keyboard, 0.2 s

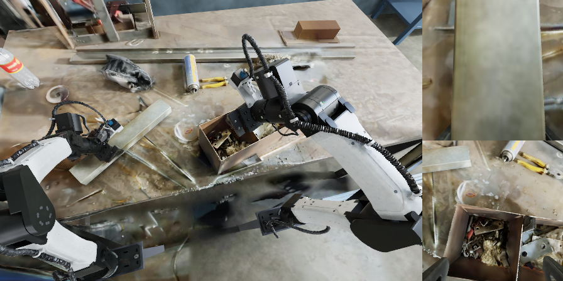R 109 467 329, -36 79 51, 77 -6 63, 94. L -353 718 329, 29 86 42, 76 6 -64, 73. Camera 751, 4 89 45, 100 -4 0

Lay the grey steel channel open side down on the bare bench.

R> d1 L> a2 r6 k1 z21
